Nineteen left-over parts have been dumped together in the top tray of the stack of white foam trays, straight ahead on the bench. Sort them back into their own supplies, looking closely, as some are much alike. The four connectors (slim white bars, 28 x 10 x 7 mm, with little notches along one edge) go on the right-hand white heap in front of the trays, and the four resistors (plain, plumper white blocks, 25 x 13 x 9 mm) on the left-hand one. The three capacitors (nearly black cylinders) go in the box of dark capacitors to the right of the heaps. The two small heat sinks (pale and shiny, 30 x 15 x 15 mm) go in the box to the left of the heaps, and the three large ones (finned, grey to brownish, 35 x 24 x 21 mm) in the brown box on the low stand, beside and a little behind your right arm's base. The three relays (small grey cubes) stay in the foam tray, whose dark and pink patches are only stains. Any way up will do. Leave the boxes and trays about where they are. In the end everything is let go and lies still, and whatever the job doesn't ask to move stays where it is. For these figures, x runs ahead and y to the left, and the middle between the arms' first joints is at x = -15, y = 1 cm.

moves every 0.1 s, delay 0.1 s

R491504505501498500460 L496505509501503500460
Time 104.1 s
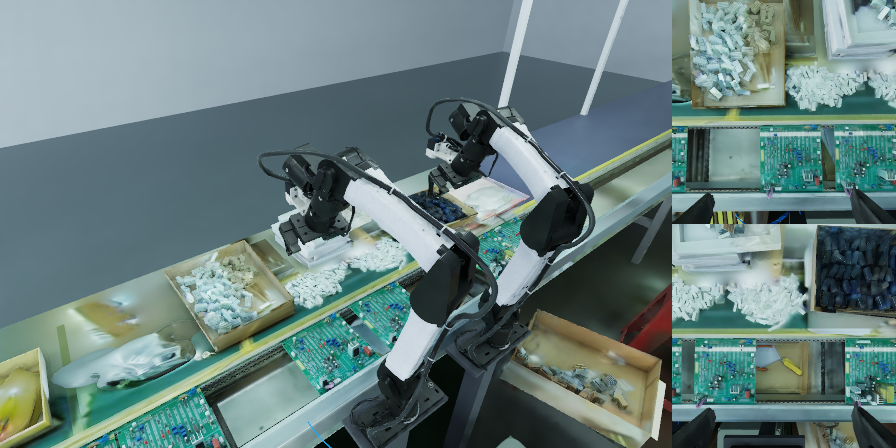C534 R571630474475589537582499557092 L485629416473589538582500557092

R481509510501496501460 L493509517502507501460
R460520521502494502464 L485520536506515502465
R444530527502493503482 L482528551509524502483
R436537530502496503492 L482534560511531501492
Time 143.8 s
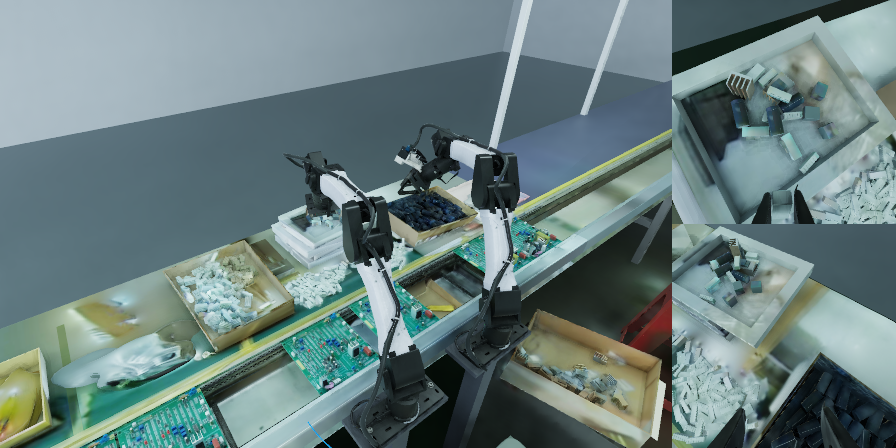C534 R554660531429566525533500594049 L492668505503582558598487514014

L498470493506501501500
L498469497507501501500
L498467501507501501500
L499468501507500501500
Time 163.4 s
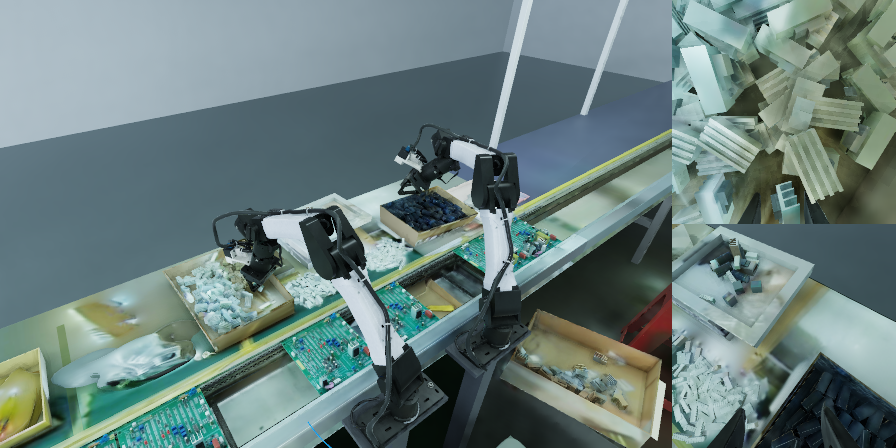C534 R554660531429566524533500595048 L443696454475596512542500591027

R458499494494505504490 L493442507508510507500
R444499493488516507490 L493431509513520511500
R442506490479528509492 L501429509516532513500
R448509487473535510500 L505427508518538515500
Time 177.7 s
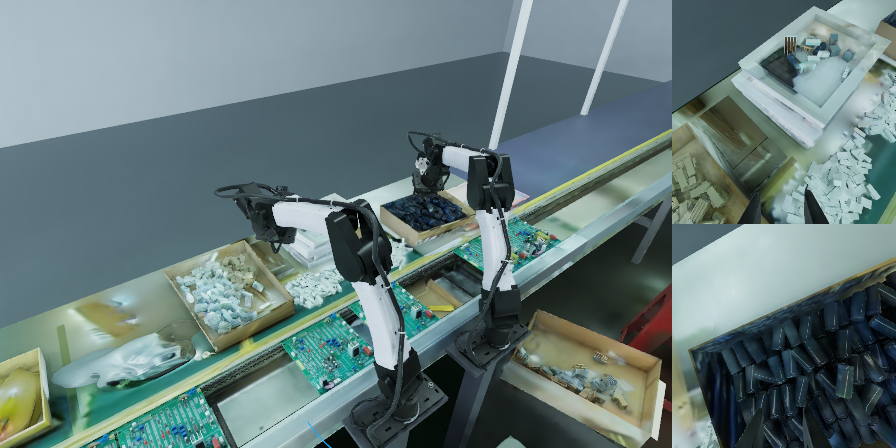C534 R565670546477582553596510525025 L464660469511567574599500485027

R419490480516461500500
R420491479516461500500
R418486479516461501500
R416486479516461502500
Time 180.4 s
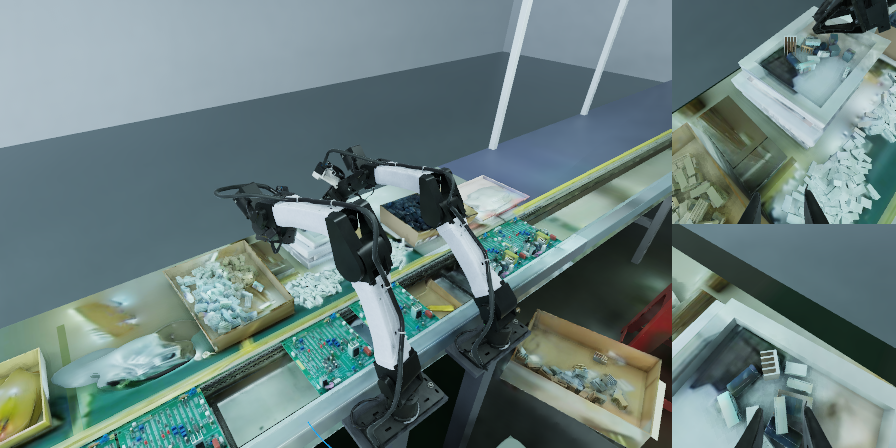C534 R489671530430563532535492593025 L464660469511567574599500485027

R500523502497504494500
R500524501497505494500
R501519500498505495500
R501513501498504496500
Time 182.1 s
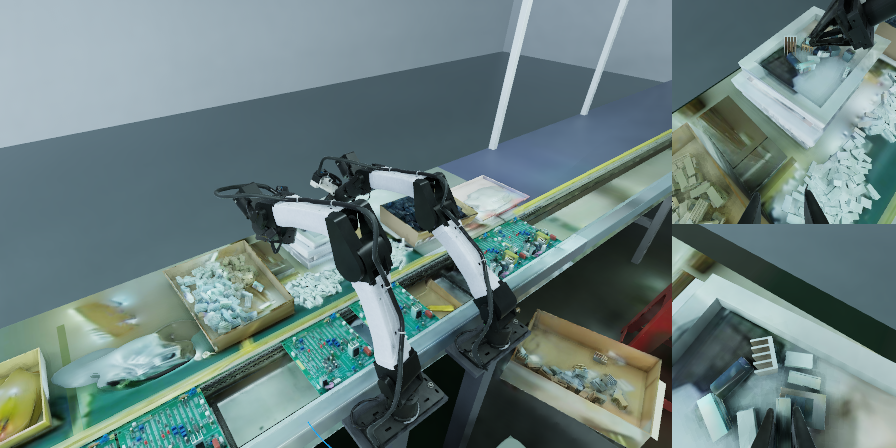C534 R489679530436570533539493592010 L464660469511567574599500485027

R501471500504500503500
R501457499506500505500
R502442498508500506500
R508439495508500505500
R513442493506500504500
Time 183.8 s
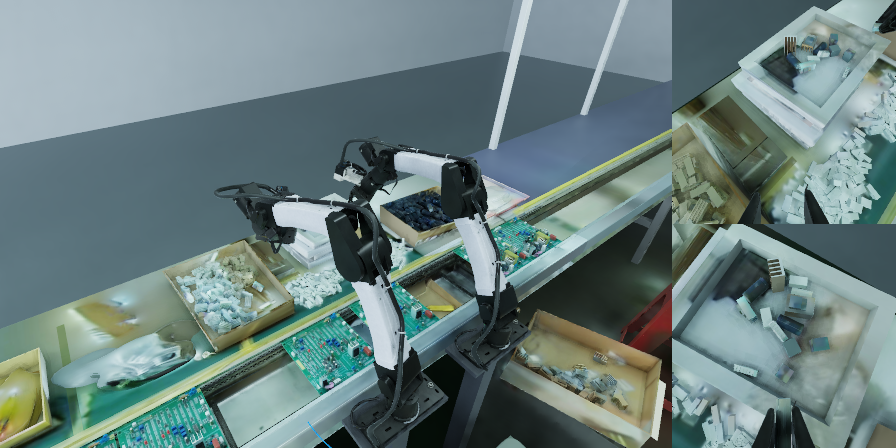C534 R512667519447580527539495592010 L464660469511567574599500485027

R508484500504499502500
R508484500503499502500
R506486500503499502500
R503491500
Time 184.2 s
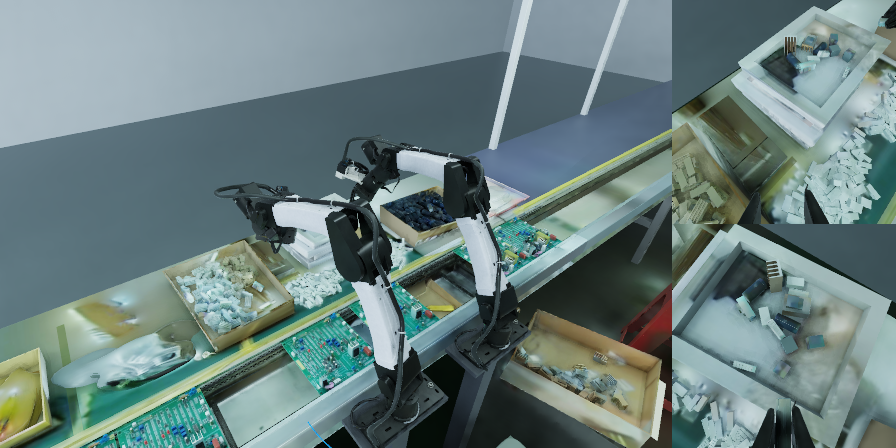C534 R514664519446579529539493592010 L464660469511567574599500485027

R500499498
R499503498
R499503499
hold
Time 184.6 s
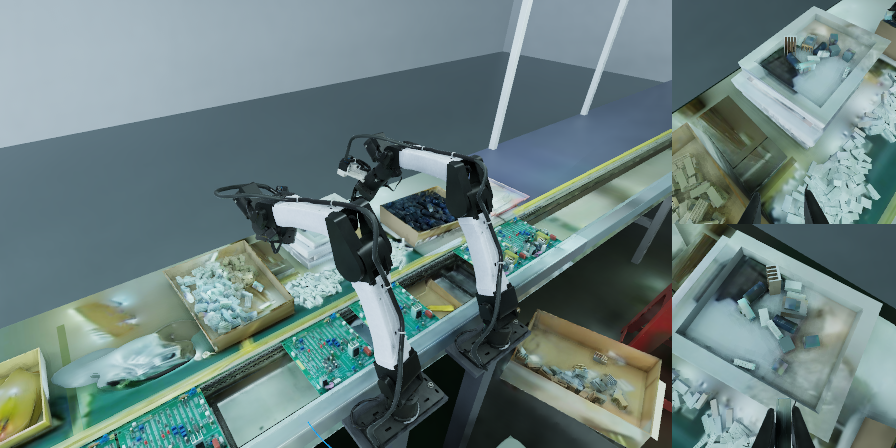C534 R514663519445578529538492592010 L464660469511567574599500485027

hold
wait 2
R505496498500501500495
R510492496500501500505
R523490491500503500500
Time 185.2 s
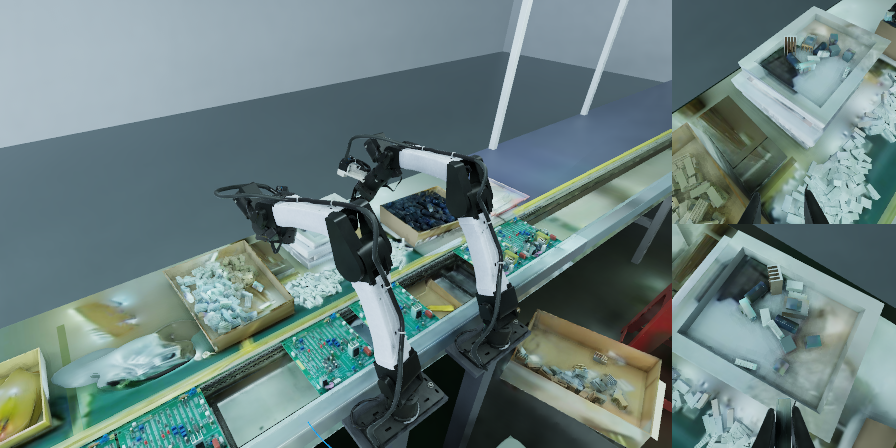C534 R515663518445579529538493592010 L464660469511567574599500485027

R534489486501504501500
R540491484502506502500
R541495483502507503500
R542504481501508503500
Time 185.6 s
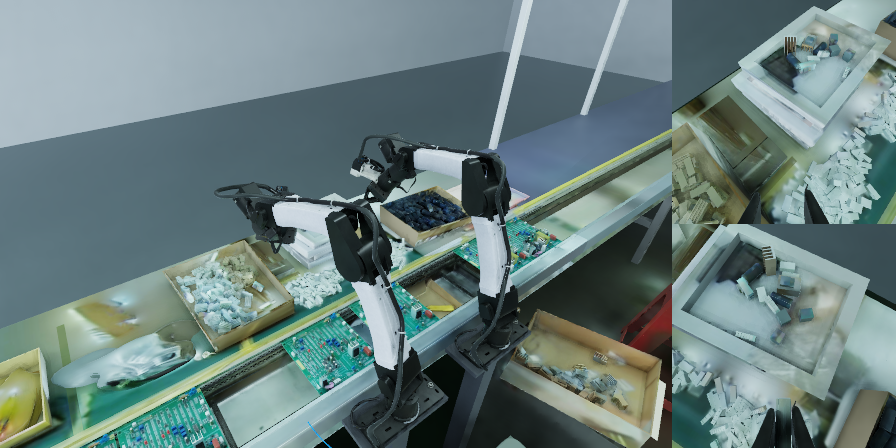C534 R527660514445577534544492589010 L464660469511567574599500485027

R543513480500509503500
R543534481500510504500
R541551481500512505500
R529567484497510504500
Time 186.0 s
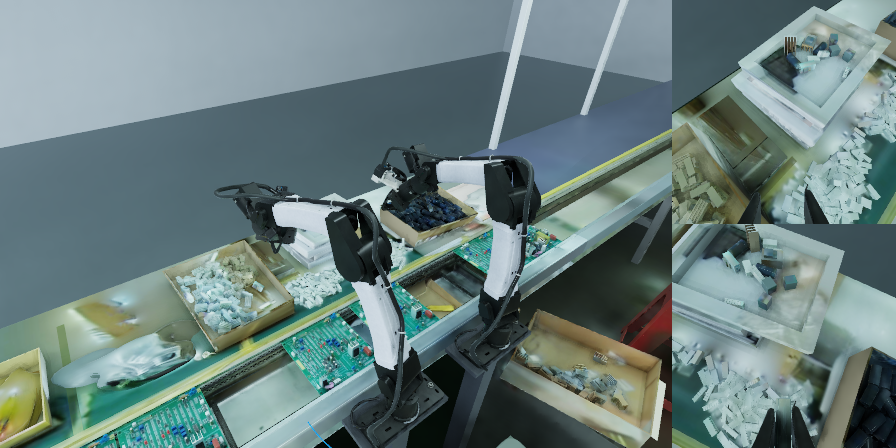C534 R542668509445570545553488584010 L464660469511567574599500485027

R517573488495508503500
R507565493495505502500
R504565494493504501500
R504557494492503499500
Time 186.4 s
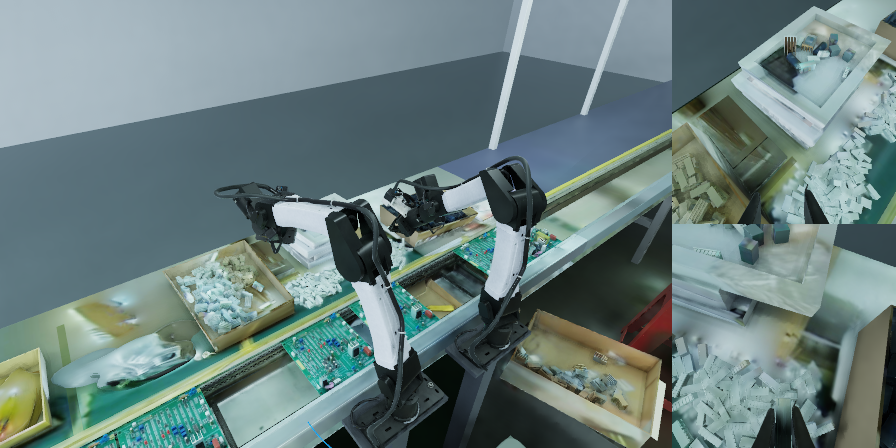C534 R545686507444567550558488581010 L464660469511567574599500485027

R503546495493503499500
R502531497494502499500
R502524497495502499500
R502519497495502499500
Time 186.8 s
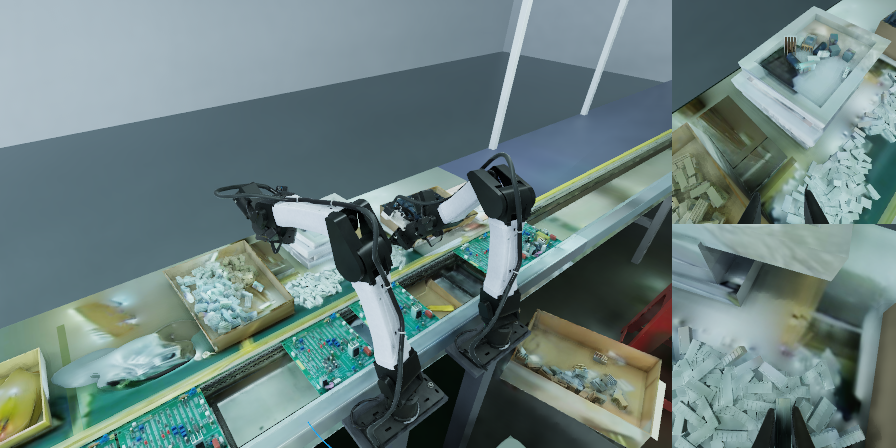C534 R545694506445568549558489581010 L464660469511567574599500485027

R503517497495502499500
R502516497495502499500
R502516497495502499500
R502516497495502499500
R502516497495502499500
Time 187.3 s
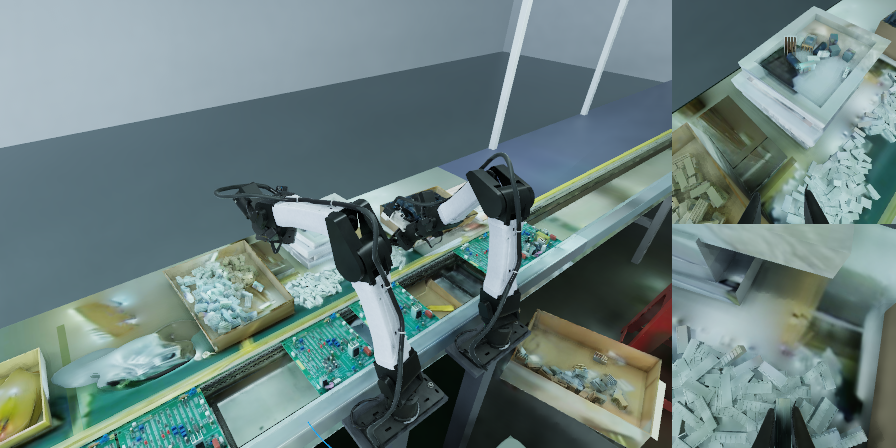C534 R545695506445568548558490581010 L464660469511567574599500485027

R502512497496502499500
R502507499
R501503500
R501502500
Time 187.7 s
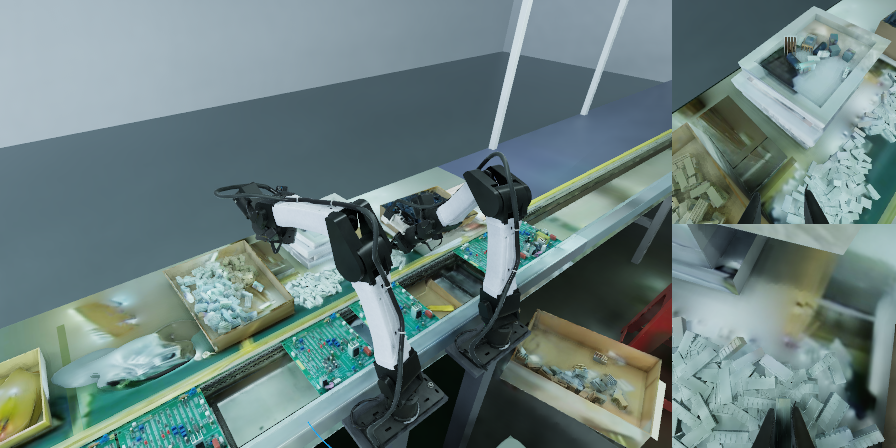C534 R546698505446570546559493580010 L464660469511567574599500485027

hold
hold
hold
hold
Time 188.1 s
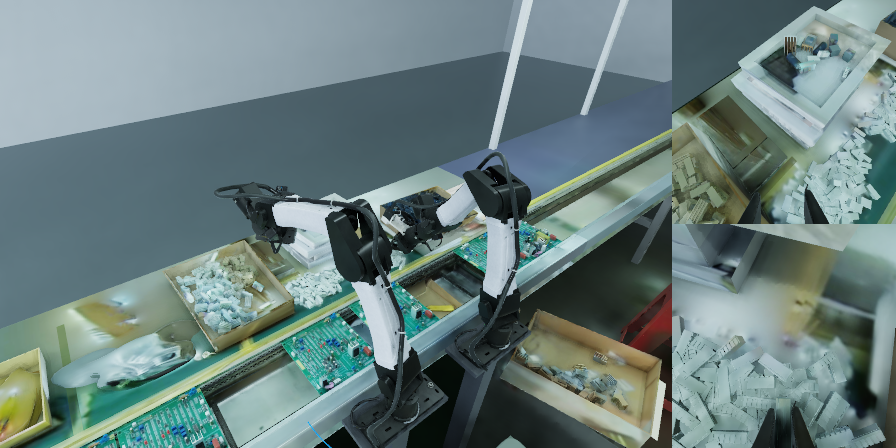C534 R546698505446570547560493580010 L464660469511567574599500485027

hold
hold
R500500500500499500514
R500500500500499500513
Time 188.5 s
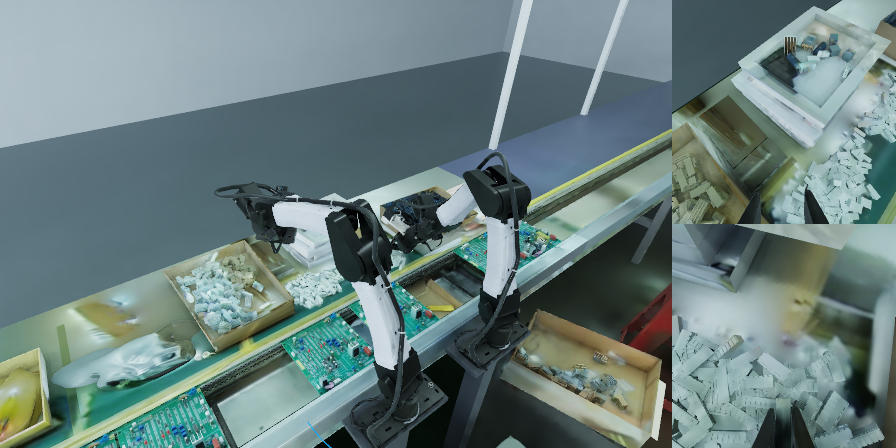C534 R546698505446570547560492580014 L464660469511567574599500485027

R500500500500500500507
hold
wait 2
R499486500
R499474500
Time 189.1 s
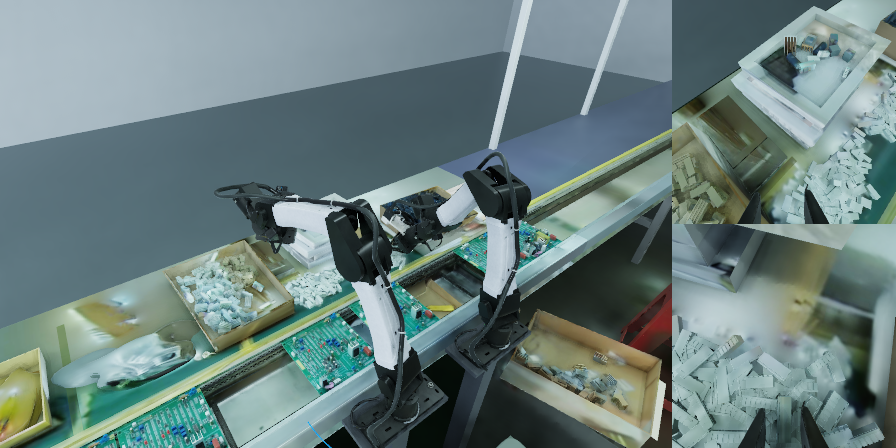C534 R546699505447571546560493580022 L464660469511567574599500485027

R498449502
R495423508506501504500
R484408519510501506527
R475408523510502507526
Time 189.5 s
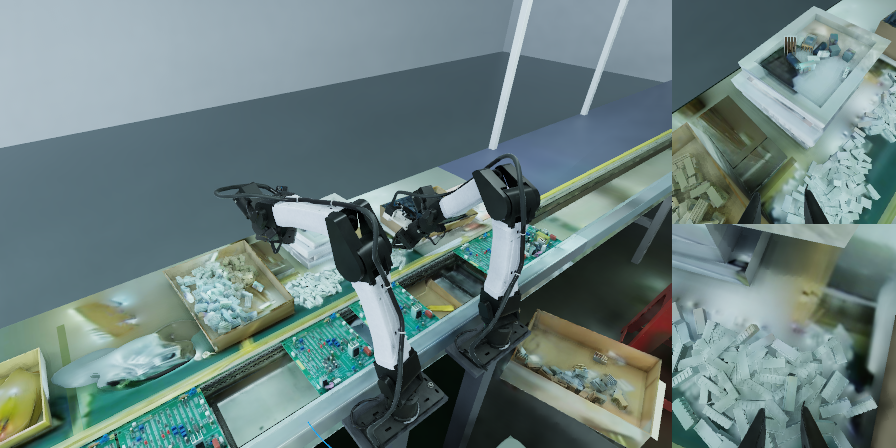C534 R547686503448574542560496580035 L464660469511567574599500485027

R457431530507501507513
R440450532505499506500
R429471536503499506500
R428489535500500504500
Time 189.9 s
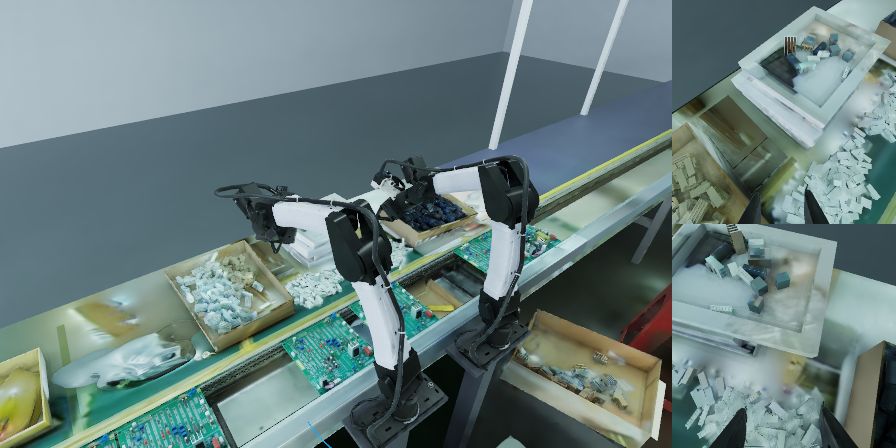C534 R530669514443568546558494581048 L464660469511567574599500485027

R430493535499501504500
R431489536500501504500
R434485535501501505500
R437484533502501505500
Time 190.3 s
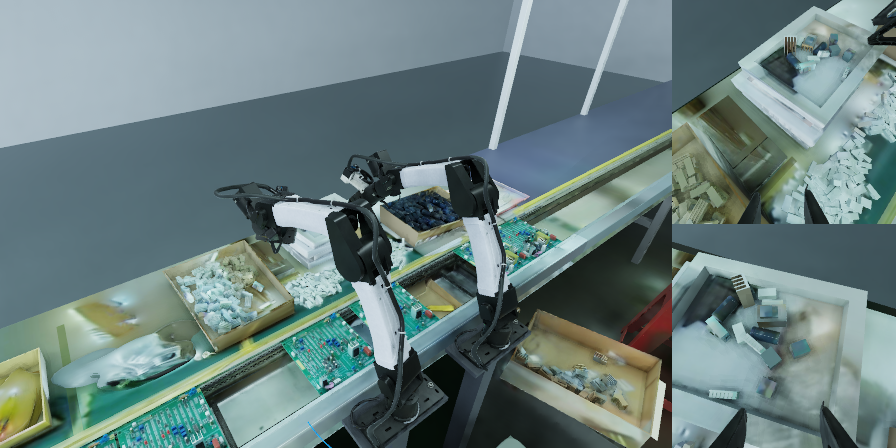C534 R507671526440568543557498582047 L464660469511567574599500485027

R446489527502500504500
R453493522502500503500
R464498516
R471500513502500502500
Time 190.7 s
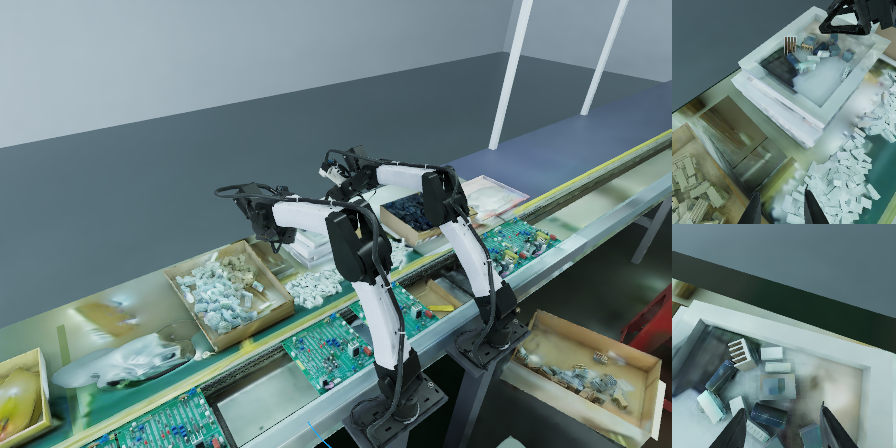C534 R492672534439566543556498583048 L464660469511567574599500485027

R481502507
R486502504
R490498501
R491492501
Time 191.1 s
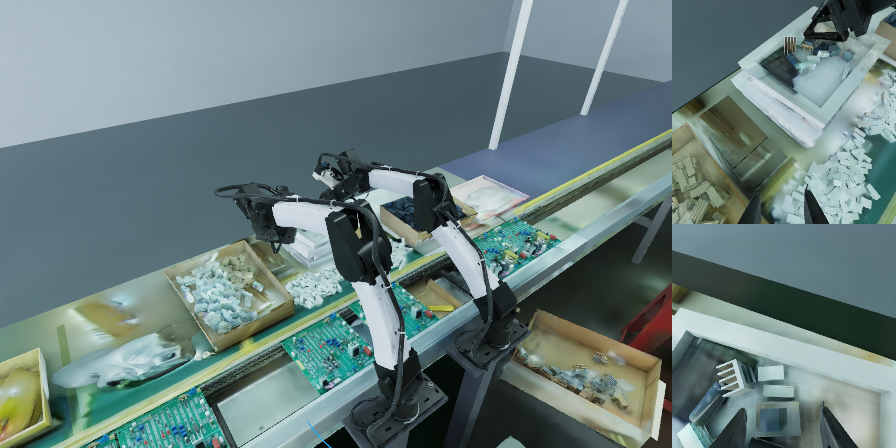C534 R489677536439567542556499583048 L464660469511567574599500485027

R491488500502500502500
R491487500503500502500
R491488500502500502500
R492491499
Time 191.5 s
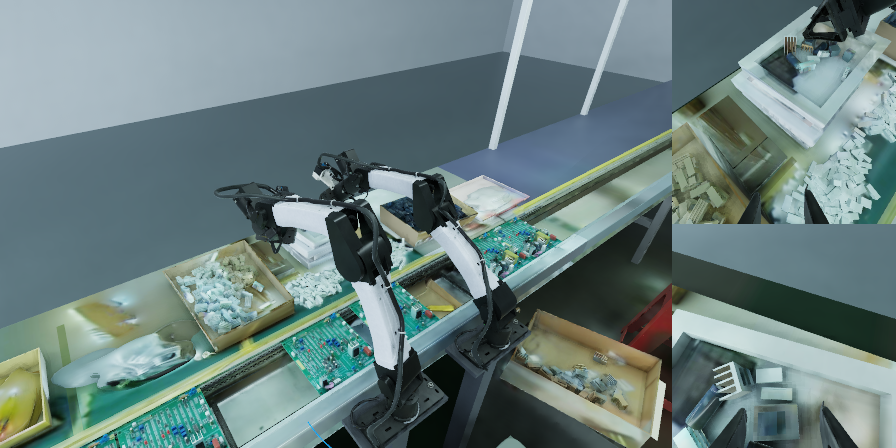C534 R488676537439566543556498583048 L464660469511567574599500485027

R493493499
R497498498
hold
hold
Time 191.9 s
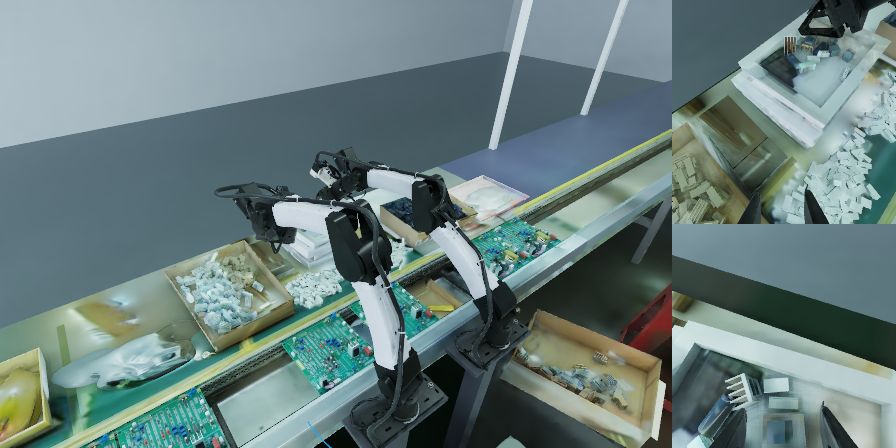C534 R486674536438565543556498583048 L464660469511567574599500485027

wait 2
R502510500499500499500
R502518500498500498500
R502525499497500497500
R503530500496500496500
R503528499496500497500
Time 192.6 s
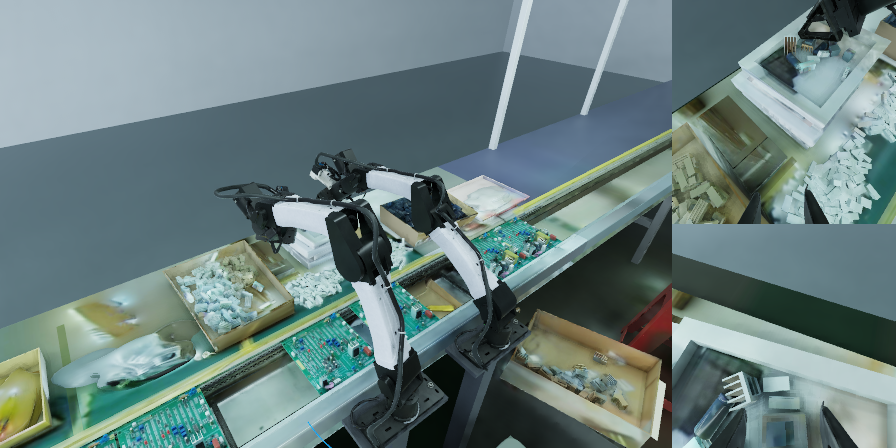C534 R486678536439567542556499583048 L464660469511567574599500485027

R502523499497500497500
R502511500
R502505500500500499500
hold
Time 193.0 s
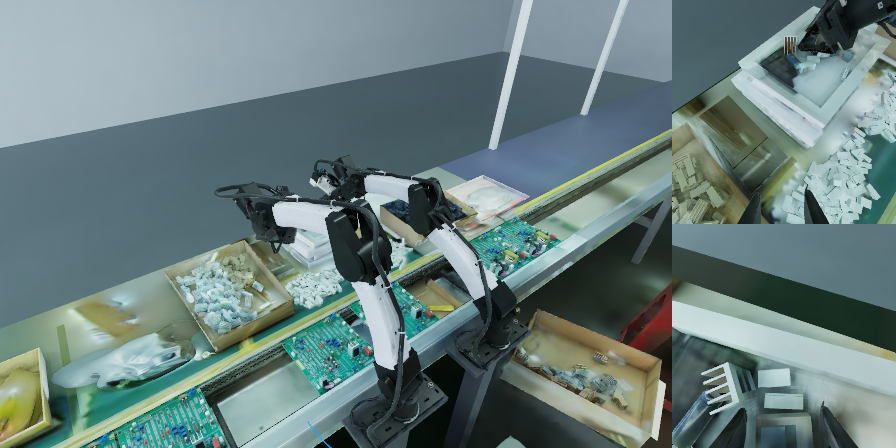C534 R487683536441570540556500583048 L464660469511567574599500485027

R501498501
R501498501
R501498501
hold
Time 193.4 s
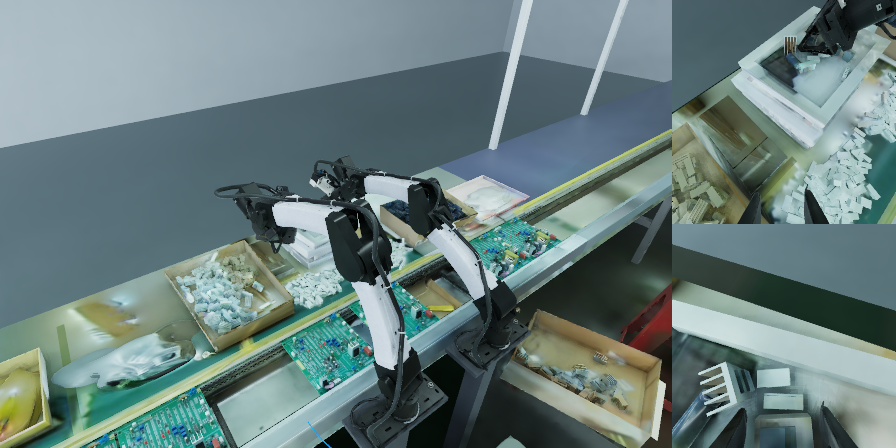C534 R487683536440569541556500583048 L464660469511567574599500485027

hold
R502498500
R502497500
R502497499
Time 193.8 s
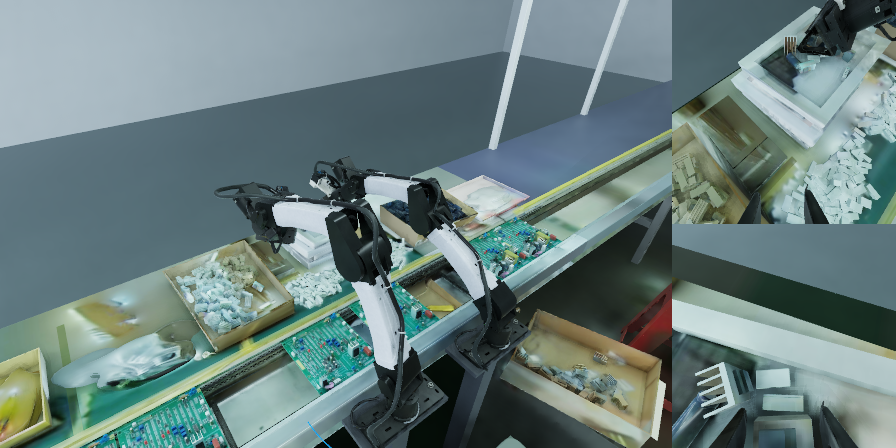C534 R487684536441569541556500583048 L464660469511567574599500485027

R501495500
R501495500
R501495500
R501495500
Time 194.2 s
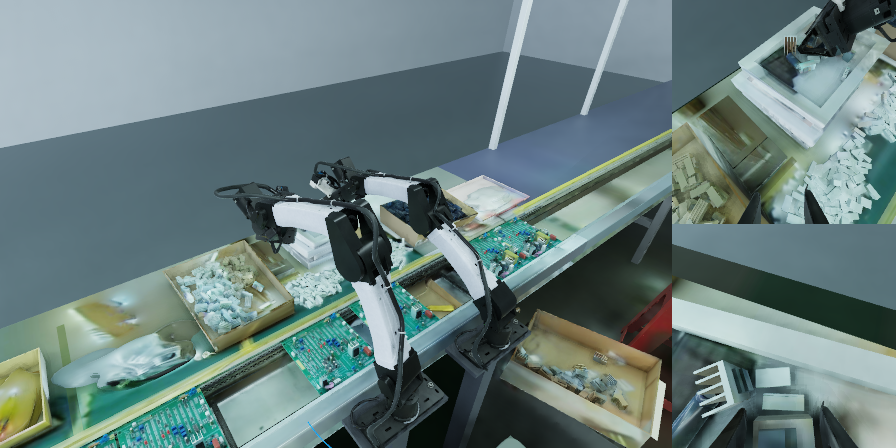C534 R487684536441569541556500583048 L464660469511567574599500485027

R501494500500500500495
R501492500501500501495
R500492501501500501490
R500492501501500501490
R499491502501500501490
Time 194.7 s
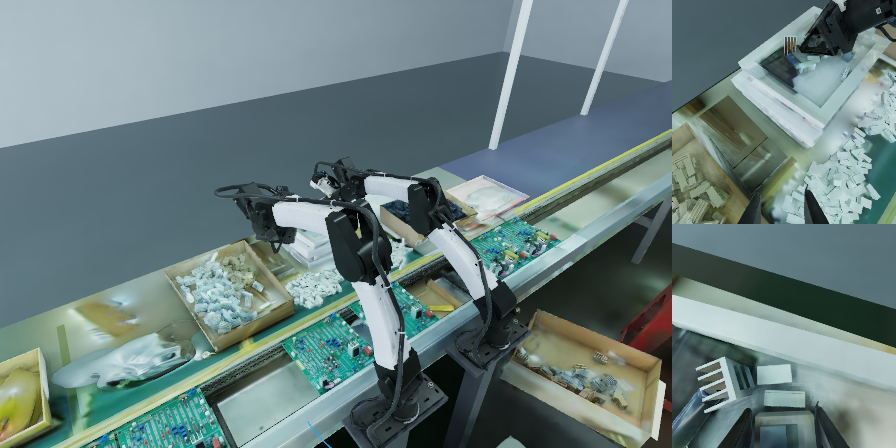C534 R487684536441570540556500583036 L464660469511567574599500485027

R499490502501500501494
R499473502504500503495
R499456502506500505495
R499439502509500507505
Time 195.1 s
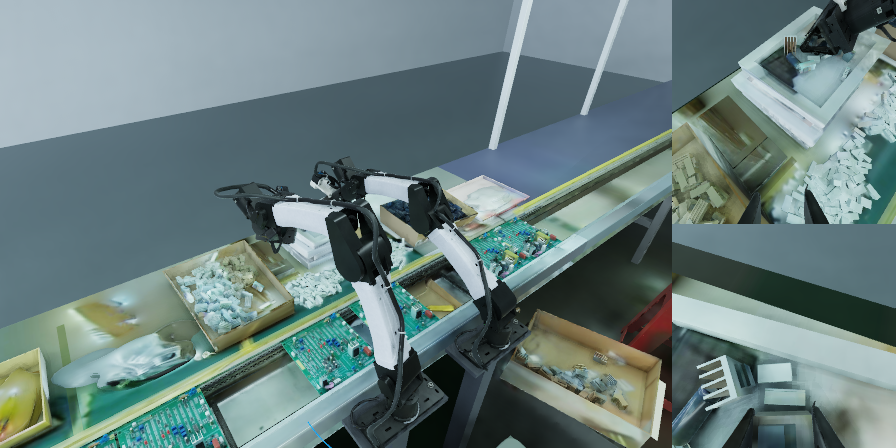C534 R487682535441569541556499583036 L464660469511567574599500485027

R500427501510500509500
R500439501509500508500
R500457500506500506500
R505474498502500502500
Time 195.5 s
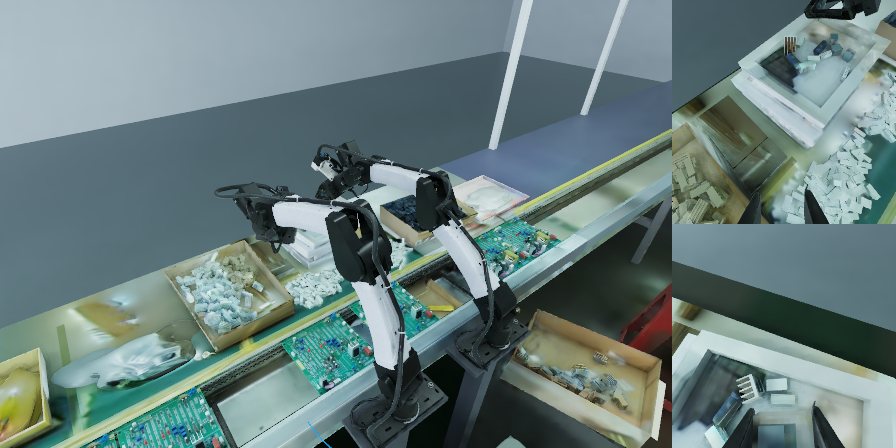C534 R487663535436561547556496583036 L464660469511567574599500485027

R511482495
R525484487497500497500
R538481479495500494500
R549482477494500492500
